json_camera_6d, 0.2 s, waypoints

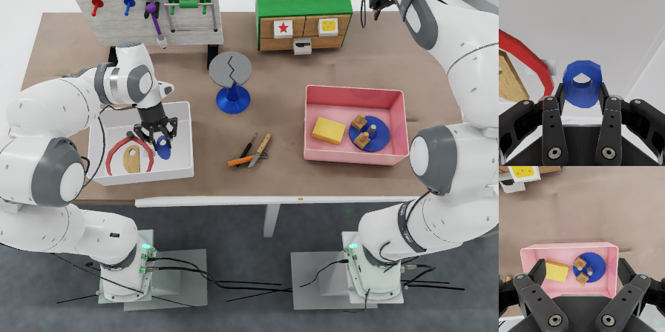R 388 -399 976, 3 33 94, 99 9 -6, 88. L -284 -66 1182, 11 76 64, 98 -18 5, 44. Camera 1110, -1 -38 -92
{"right": {"position": [0.388, -0.399, 0.976], "rotation": [0.104, -0.941, 0.322, 0.994, 0.088, -0.063], "gripper": 0.088}, "left": {"position": [-0.284, -0.066, 1.182], "rotation": [-0.155, -0.627, 0.764, 0.982, -0.183, 0.050], "gripper": 0.044}}

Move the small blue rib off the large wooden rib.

{"right": {"position": [0.388, -0.399, 0.976], "rotation": [0.104, -0.941, 0.322, 0.994, 0.088, -0.063], "gripper": 0.088}, "left": {"position": [-0.278, -0.073, 1.194], "rotation": [-0.175, -0.615, 0.769, 0.978, -0.197, 0.066], "gripper": 0.003}}
